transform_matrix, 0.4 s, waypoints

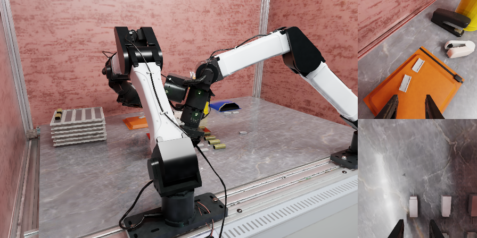R 236 180 24, 3 30 -95, 99 -17 -2, 34. L 592 181 77, 49 -58 -65, -77 -64 0, 37. Camera -370 485 360, 85 -42 -32, -44 -90 0
right matrix: 0.169 0.985 0.034 0.236 0.938 -0.171 0.301 0.180 0.302 -0.019 -0.953 0.024; gripper: 0.034
left matrix: 0.418 -0.766 0.488 0.592 -0.496 -0.643 -0.584 0.181 0.761 0.002 -0.649 0.077; gripper: 0.037

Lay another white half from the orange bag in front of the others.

right matrix: 0.255 0.961 0.109 0.270 0.884 -0.277 0.376 0.117 0.392 0.000 -0.920 0.060
left gripper: 0.038
